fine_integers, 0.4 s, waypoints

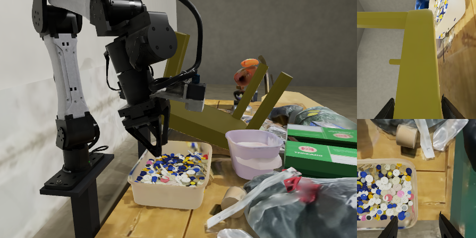R 251 -460 479, 32 0 -95, -4 -100 -1, 50. L 160 0 462, 71 -70 -8, -16 -4 -99, 57. Camera 358 -947 668, -14 95 -27, 99 14 0
25145,-46043,47901,-30925,620,-5105,5017,15984,23,46221,-9108,18228,-17833,5695

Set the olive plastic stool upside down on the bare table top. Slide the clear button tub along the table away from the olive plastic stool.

25147,-46048,47900,-30925,581,-5103,5069,14885,-579,41890,-10338,17520,-15501,5692
